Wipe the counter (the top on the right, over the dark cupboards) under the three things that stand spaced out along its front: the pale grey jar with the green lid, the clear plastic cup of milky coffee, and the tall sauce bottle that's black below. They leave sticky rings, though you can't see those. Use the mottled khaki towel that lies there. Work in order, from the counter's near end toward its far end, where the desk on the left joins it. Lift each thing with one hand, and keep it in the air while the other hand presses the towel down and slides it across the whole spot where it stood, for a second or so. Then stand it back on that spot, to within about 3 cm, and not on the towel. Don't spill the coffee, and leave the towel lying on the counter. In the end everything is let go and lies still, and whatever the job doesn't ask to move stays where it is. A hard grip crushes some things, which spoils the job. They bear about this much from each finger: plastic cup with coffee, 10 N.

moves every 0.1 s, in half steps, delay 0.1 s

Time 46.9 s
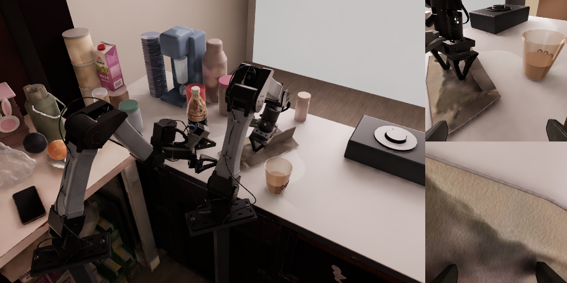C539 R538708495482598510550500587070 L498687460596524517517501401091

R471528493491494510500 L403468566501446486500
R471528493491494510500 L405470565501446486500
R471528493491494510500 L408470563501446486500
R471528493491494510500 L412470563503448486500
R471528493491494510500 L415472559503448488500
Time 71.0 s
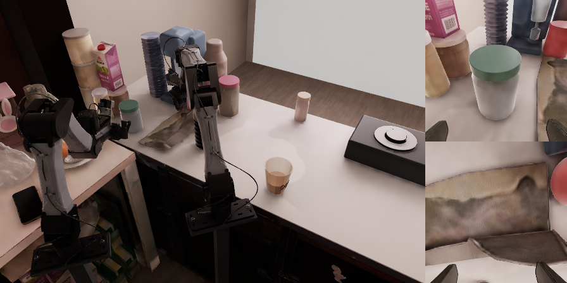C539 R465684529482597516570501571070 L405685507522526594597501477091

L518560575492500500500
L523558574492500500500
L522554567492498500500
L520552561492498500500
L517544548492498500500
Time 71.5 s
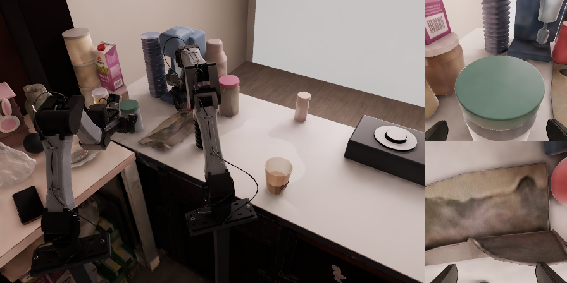C539 R465684529482597516570501571070 L408690523523526594597501476091

L513540538492496500500
L510536525492496500500
L510536517490498500500
L508538508490498500500
L505538503490498500500
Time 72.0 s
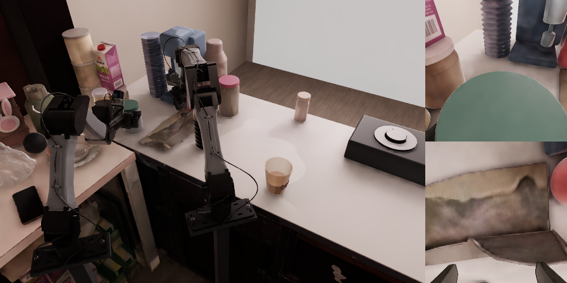C539 R465684529482597516570501571070 L410690530523526594597502476091

L506538500490498500494
L507540498490498500494
L507538498492498498488
L505538497492498498488
L502534499492498500488
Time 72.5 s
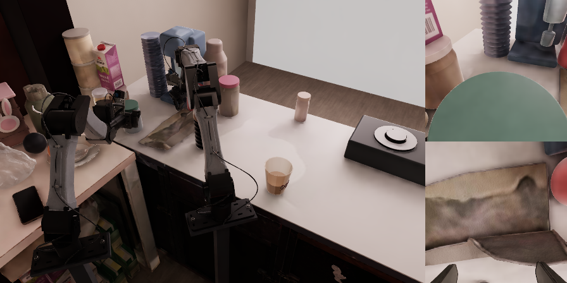C539 R465684529482597516570501571070 L410691531523526594597501476081

L501532496492498500488
L500530494492498500494
L500530494492498500494
L500530494492498500494
L501530494492500500504
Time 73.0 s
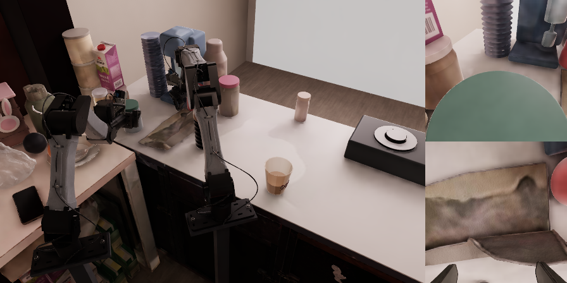C539 R465684529482597516570501571070 L411691531522526594597501477080

L500530494492500500500
L500528492492500500500
L500530492492500500500
L500530492492500500500
L500530492492500500500
L500528492492500500500
L501518494492500500500
L502508499494500500500
L500480498
L501454496
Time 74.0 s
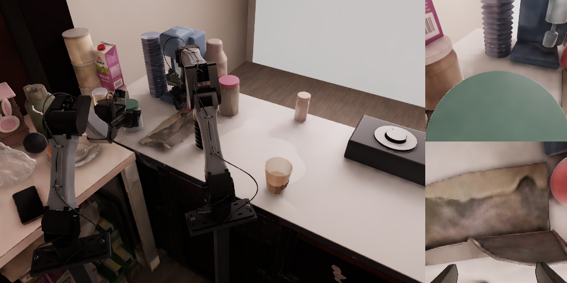C539 R465684529482597516570501571070 L411691532522527594597501477080

L500428492
L500402490
L501396494509502498500
L502388499515502498500
L501390502519502499500
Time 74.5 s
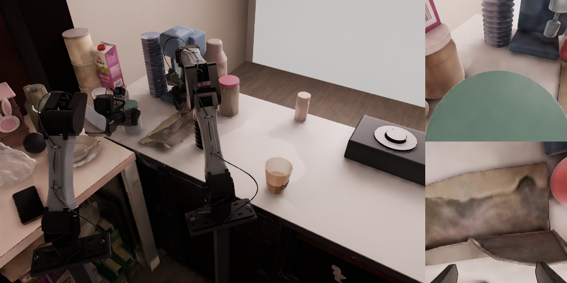C539 R465684529482597516570501571070 L410691530521538590597499478080

L502390507521502497500
L502392509523502498500
L502392509525502498500
L502392509525502498500
L502392509523502498500
L502394509523502498500
L500402508523502500500
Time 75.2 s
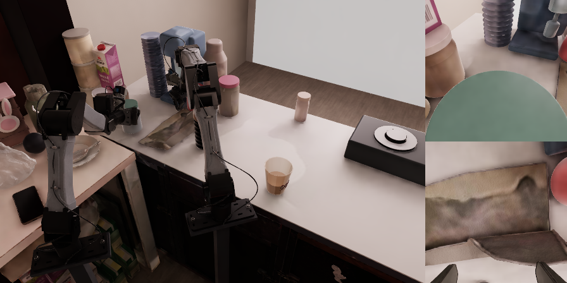C539 R465684529482597516570501571070 L410689529521538590597498478080

L502426507516502500500
L503456505510502500500
L503482505
L501494504
L501494504
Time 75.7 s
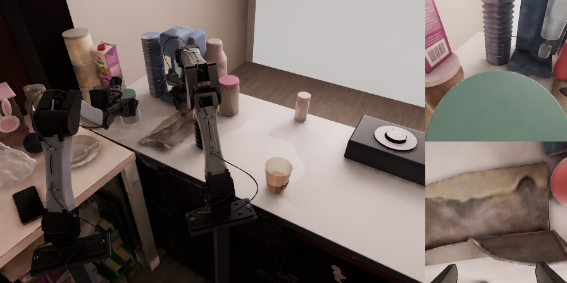C539 R465684529482597516570501571070 L410678530521531593597500478080

L503496503
hold
hold
hold
hold
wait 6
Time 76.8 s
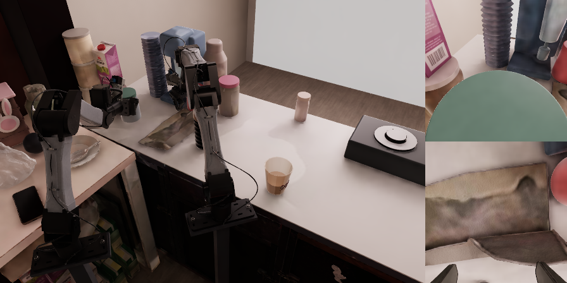C539 R465684529482597516570501571070 L411677530522530593597500477080

hold
R482516491499500498500 L493502469
R461532482497500497500 L485502438
R443546471493500494500 L479504402
R428548466492500492500 L473506386
R430554466492502492500 L464506380
R436568467490506489500 L463510377
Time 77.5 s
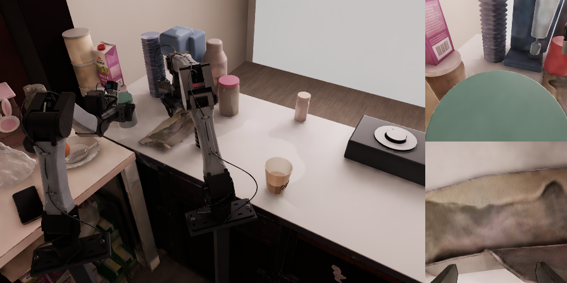C539 R456689525485598513568501573070 L409675517523528593597500476080

R448580468488506489500 L467516378
R453590472486508488500 L470518381
R469594474486506488500 L471520392
R479592478486506490500 L476522399
R493584480488506491500 L480524417
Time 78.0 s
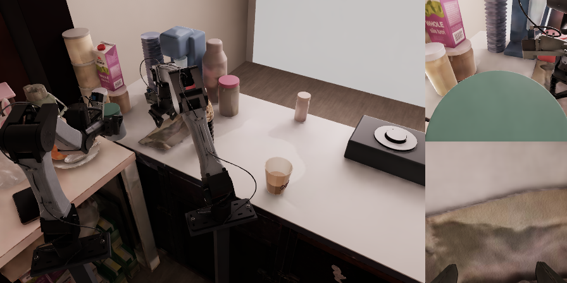C539 R444699520488599510568501573070 L403673495522527594597501477080

R502578484488506491500 L485526430
R507576479486504490500 L489528454494500499500
R510576478484504490500 L493530469492500498500
R507562479486502490500 L497532479492500498500
R504554483487502493500 L497532481492500500500
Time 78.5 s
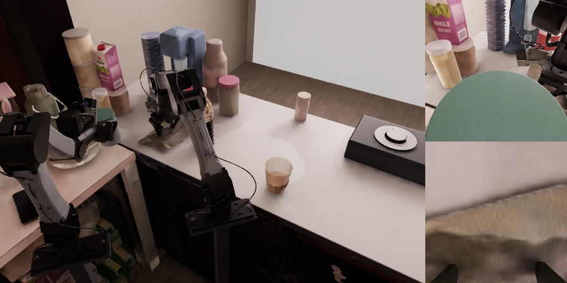C539 R444707518491599507569501572070 L401672487523526594597501476080

R504552483489502493500 L495534480492498500500
R504552483489502493500 L495532480492498500500
R504552483487502493500 L496526484492498498500
R504552483487502493500 L496514493
R504550484489502493500 L499506498
